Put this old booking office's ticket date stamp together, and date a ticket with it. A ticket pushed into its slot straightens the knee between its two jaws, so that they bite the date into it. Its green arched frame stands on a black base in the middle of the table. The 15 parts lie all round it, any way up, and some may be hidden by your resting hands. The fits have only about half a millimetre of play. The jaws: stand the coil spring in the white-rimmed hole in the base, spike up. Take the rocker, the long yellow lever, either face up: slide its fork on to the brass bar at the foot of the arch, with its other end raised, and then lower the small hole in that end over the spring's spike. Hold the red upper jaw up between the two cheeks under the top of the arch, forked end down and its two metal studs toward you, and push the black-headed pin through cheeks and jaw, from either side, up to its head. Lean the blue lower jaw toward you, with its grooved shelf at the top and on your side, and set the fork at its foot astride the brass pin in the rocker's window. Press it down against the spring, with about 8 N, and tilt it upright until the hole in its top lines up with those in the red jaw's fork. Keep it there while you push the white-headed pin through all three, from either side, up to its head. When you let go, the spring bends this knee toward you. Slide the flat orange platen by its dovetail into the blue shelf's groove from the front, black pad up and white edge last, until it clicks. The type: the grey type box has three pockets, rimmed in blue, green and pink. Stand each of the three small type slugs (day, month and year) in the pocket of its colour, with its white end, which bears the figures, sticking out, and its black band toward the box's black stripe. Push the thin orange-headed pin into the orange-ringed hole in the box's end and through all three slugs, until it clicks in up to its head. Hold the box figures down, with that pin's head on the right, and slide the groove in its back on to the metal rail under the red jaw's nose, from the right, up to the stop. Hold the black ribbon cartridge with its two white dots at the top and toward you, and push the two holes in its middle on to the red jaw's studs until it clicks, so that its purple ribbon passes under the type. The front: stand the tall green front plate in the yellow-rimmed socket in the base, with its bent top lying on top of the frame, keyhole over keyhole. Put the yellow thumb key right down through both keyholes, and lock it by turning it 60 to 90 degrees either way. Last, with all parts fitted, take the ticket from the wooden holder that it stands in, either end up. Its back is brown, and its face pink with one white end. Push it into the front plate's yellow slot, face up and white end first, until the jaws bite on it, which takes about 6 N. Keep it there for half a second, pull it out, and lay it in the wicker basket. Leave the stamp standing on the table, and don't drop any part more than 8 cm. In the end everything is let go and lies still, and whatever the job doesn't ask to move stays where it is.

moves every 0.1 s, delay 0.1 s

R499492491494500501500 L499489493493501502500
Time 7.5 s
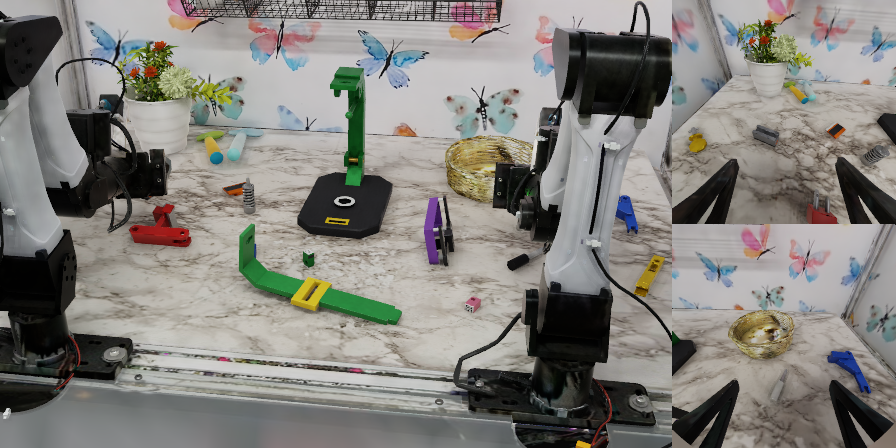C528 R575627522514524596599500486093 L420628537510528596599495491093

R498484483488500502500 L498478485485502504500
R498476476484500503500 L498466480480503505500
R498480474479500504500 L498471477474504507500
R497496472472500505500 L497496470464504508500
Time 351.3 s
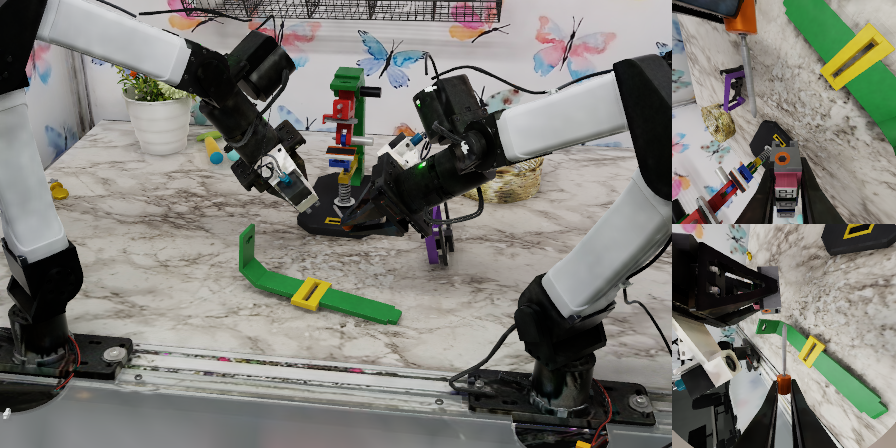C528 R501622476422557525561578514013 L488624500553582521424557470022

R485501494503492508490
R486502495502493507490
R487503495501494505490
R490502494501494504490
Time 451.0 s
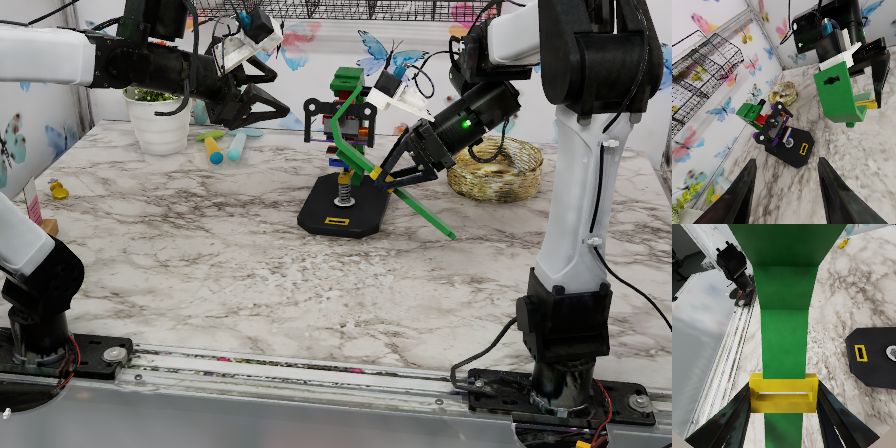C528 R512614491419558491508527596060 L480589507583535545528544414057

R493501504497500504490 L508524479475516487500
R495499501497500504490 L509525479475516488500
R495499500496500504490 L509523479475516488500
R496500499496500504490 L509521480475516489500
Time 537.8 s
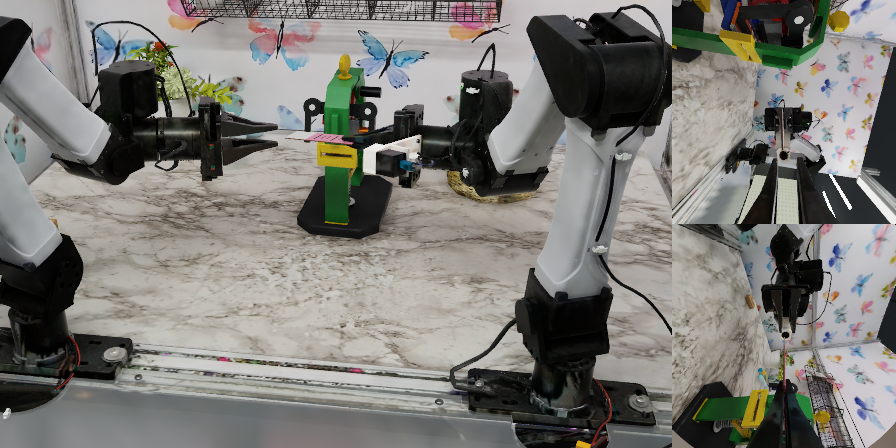C528 R501602499404504528502402519001 L478601500599505516502401516015

L498501501
hold
hold
hold
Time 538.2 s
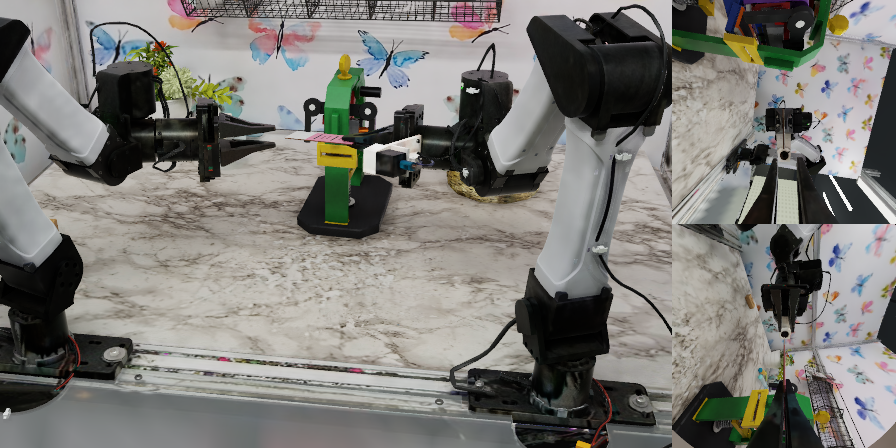C528 R501602499404504528502402519001 L478601500599505516502401516016

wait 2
R499498500500505499500 L499491500
R499495501501509499500 L498482499
R496494499501516498500 L499471499
R496497499499522498500 L503462500
R496508499496526497500 L504466502
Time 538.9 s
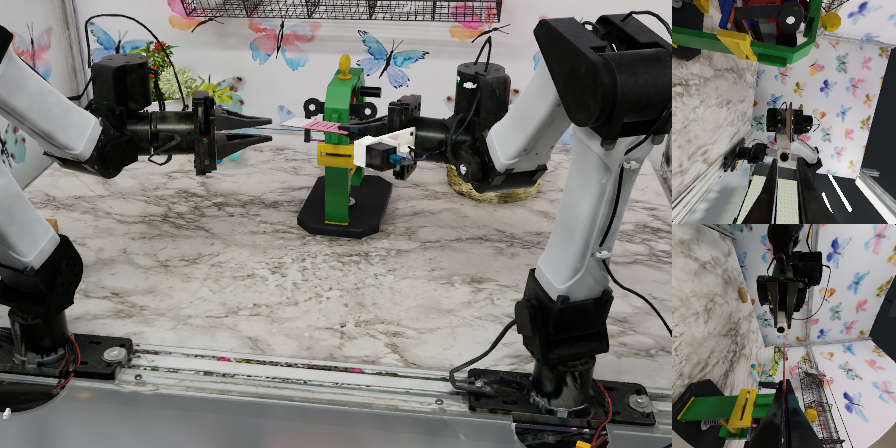C528 R499597499406502535503401513001 L477597499599505516502401516016

R498516503495529497500 L504476502
R500523506494531496500 L503489502497500502500
R501525507495532496500 L502494502
R503525508496533496500 L502494501
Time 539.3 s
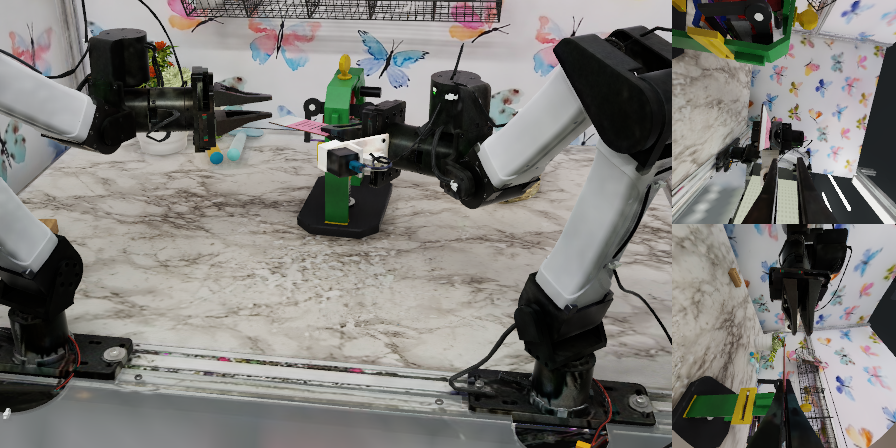C528 R494598496416503554504401512001 L477591500598505516503401516016

R506525508498533497500 L502491501
R508525509499533497500 L503489501
R509526510500534498500 L503488501503500499500
R510523510501535499500 L502489501503500499500
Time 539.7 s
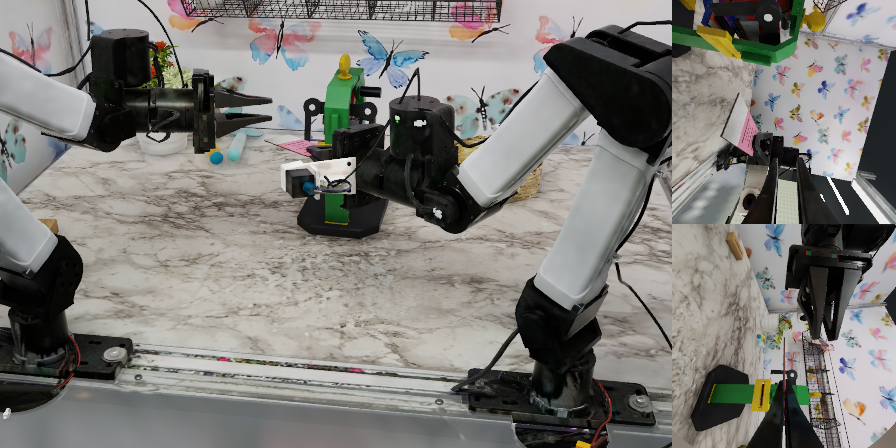C528 R490605495432509573501401513001 L477591500598507516504402518016

R511519510503535500500 L502493500
R513514511504535501500 L501498500
R514507513505535503500
R515502515506535504500
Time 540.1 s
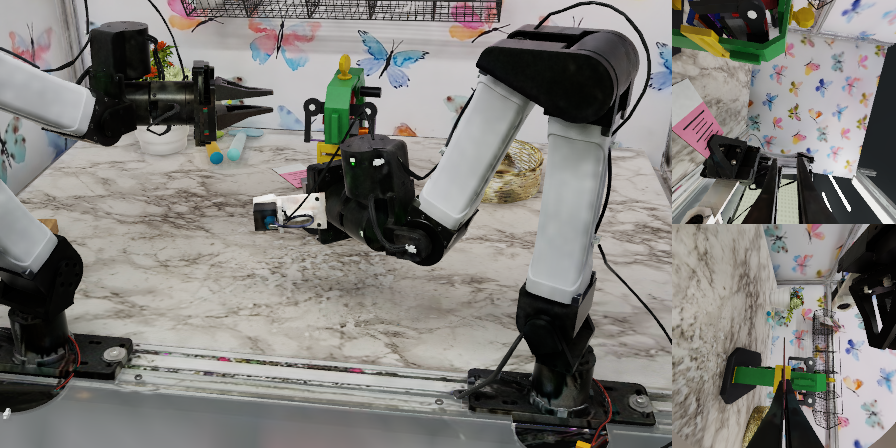C528 R488616495455513589496401513001 L478589500599506516503401516016

R517501514506533505500
R518500511504526505500
R518500509503522504500
R517499508503518504500
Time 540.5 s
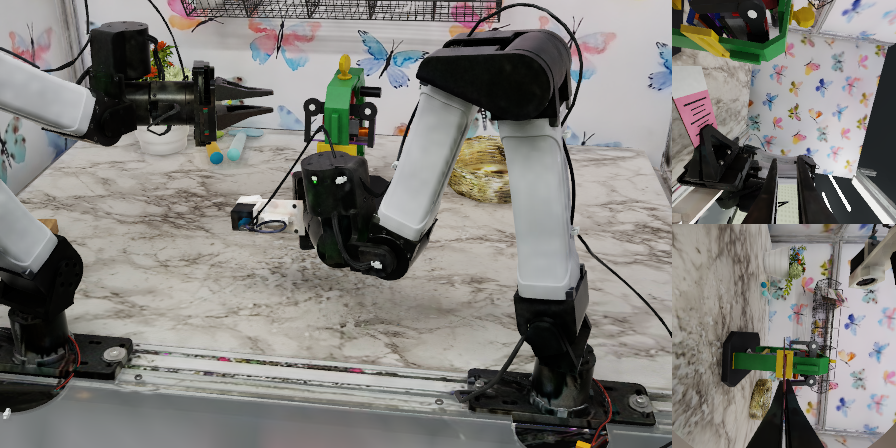C528 R490618499481508598498400508001 L478589500599506516503401516016

R512501507502515503500
R511503506501511502500
R511503506501508502500
R510503506501506502500
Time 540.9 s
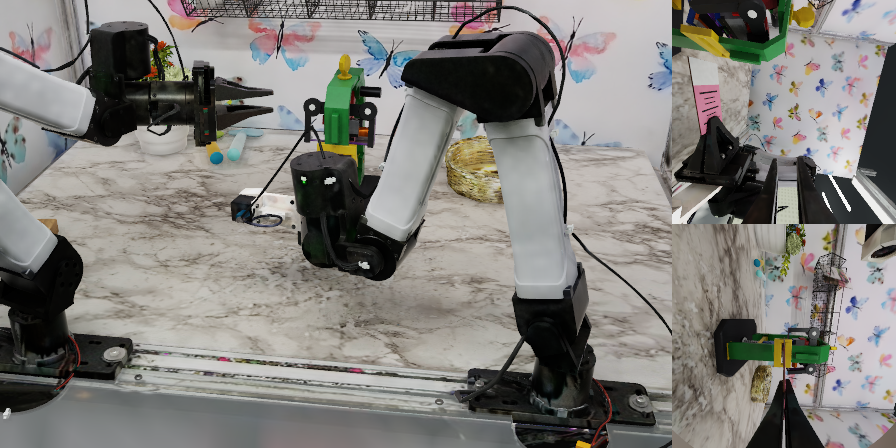C528 R492617501494506600500400506001 L478589500599506516503401516016

R508504505500505502500
R506502504500503502500
R505501503500503502500
R505502503
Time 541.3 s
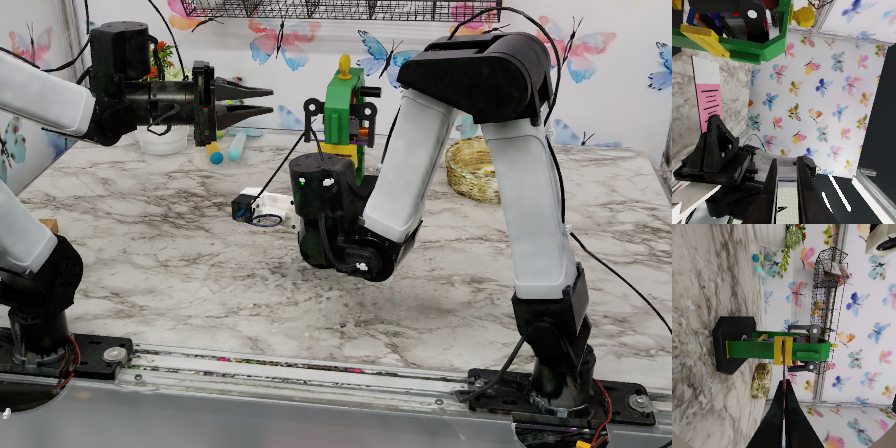C528 R493618501496506600500400506001 L478589500599506516503401516016

R505502503
R505502503
R504503502
R503503501
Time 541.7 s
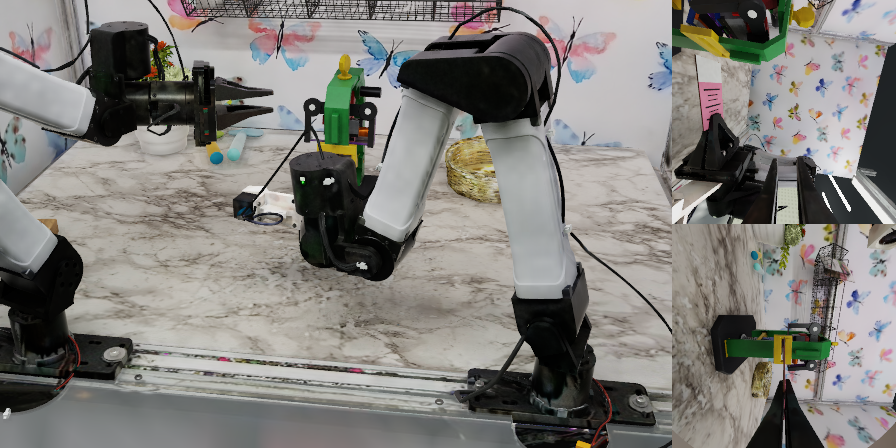C528 R494618502498505600501400506001 L478589500599506516503401516016

R501503500
hold
hold
hold
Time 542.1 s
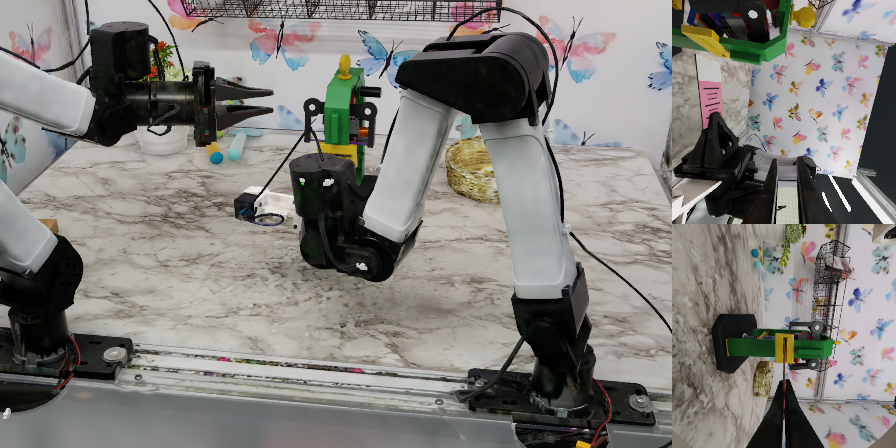C528 R494618502498506600502400506001 L478589500599506516503401516016

hold
R501500501
R502500503
R502499504
R502499504
R500500503
R499500502
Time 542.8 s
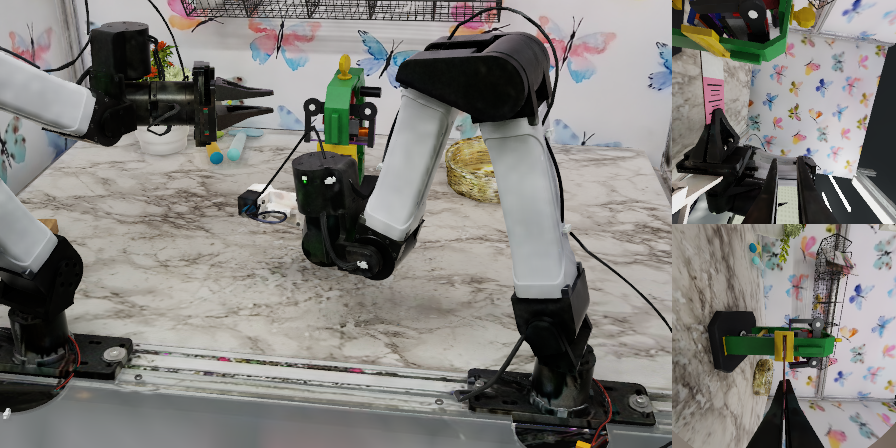C528 R496618503500506600502400506001 L478589500599506516503401516016

R498500501
R498500501
hold
R499500501
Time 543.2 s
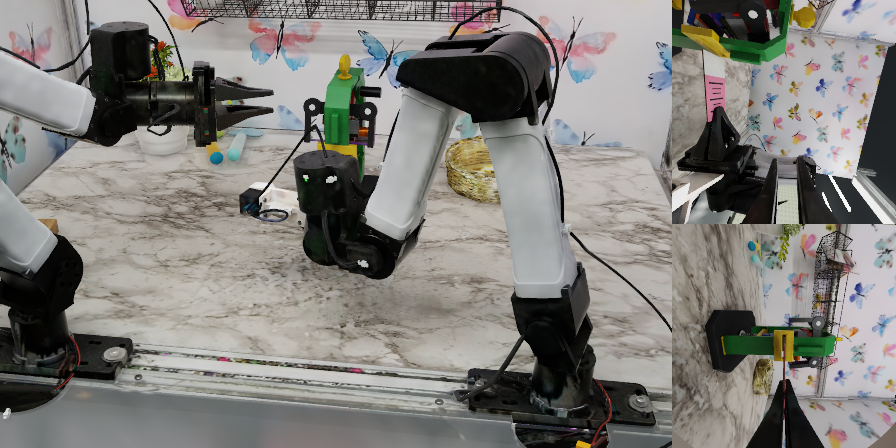C528 R496618504501506600503400506001 L478589500599506516503401516016

hold
R499500501
hold
R499500501
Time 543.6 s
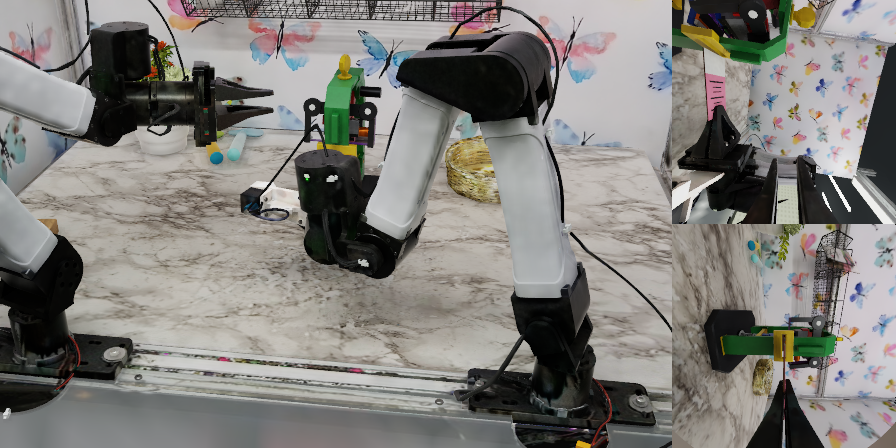C528 R497618505501506600503400506001 L478589500599506516503401516016

hold
R499501501
R499501501500497499500
R499501501500497499500
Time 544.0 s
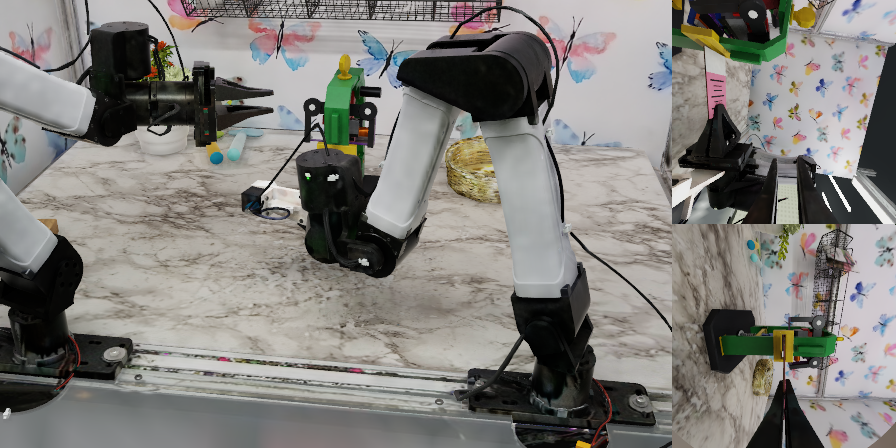C528 R497618505501505600503400505001 L478589500599506516503401516016

R499501500500497499500
R499502499500497498500
R500502500500498498500
R501503501500498498500
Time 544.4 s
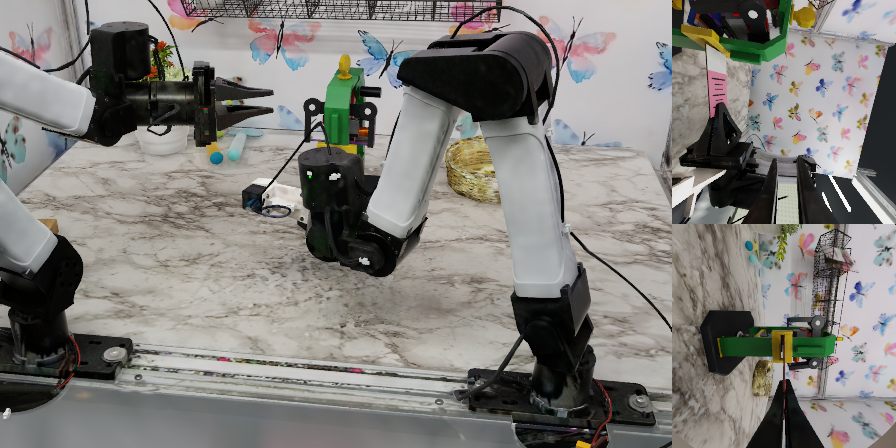C528 R497618506500505600504400505001 L478589500599506516503401516016

R501502502500498498500
R502502503
R502502503
R502502503
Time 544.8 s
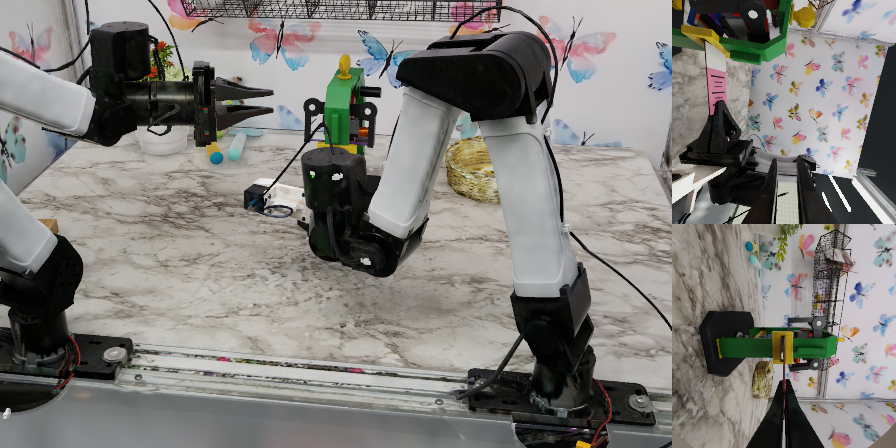C528 R497618507499505600504400505001 L478589500599506516503401516016

R502501502
R502501502
R502501501
R502501500
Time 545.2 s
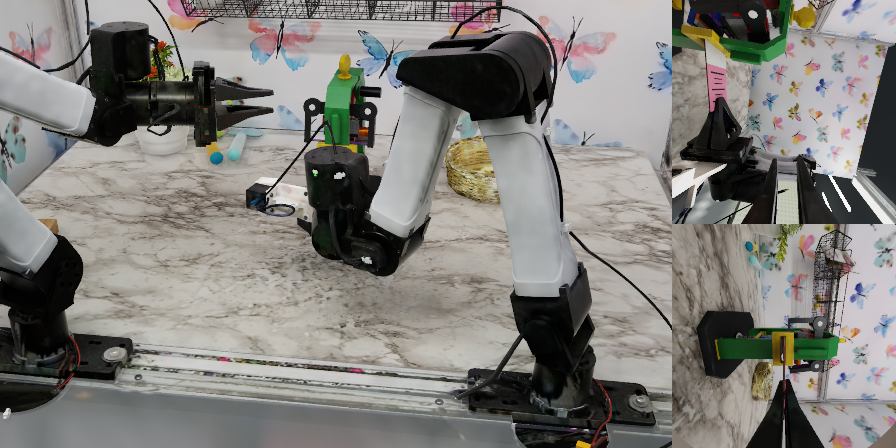C528 R498618508498505600504400505001 L478589500599506516503401516016

hold
R501501499
R501501499
R501501499
hold
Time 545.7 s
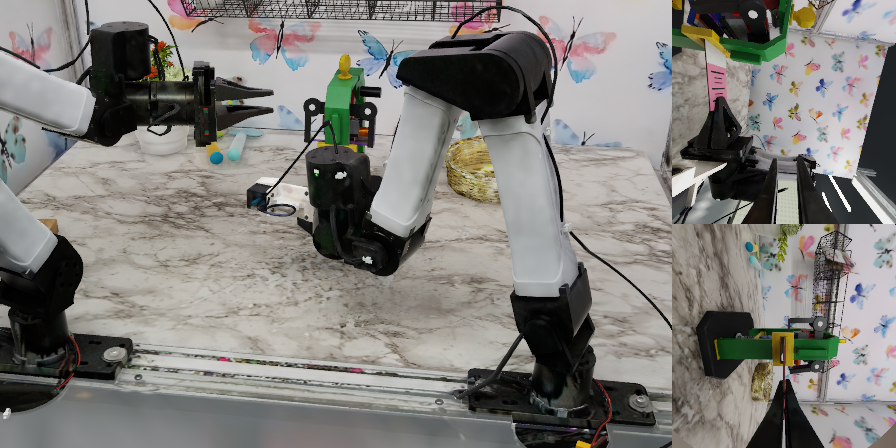C528 R498618508498505600504400505001 L478589500599506516503401516016

hold
hold
hold
hold
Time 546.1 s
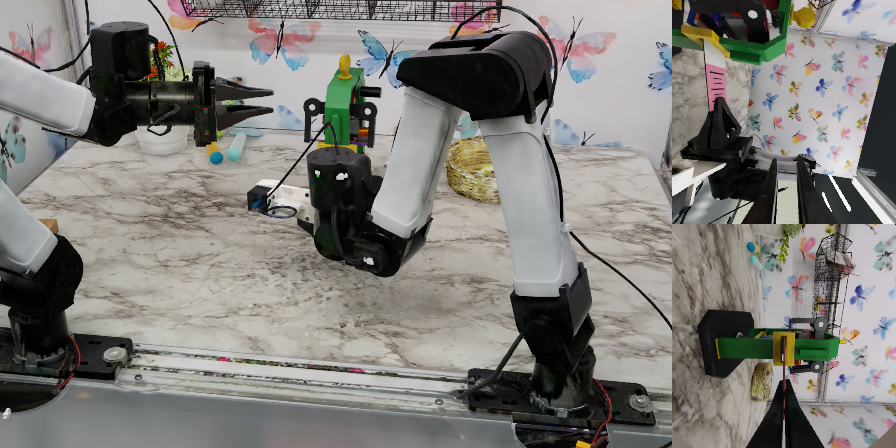C528 R498618508497505600502400505001 L478589500599506516503401516016

R499500505500503500500
R497501510501505500500
R495501514502507500500
R494500517503509501500
R496499515503509501500
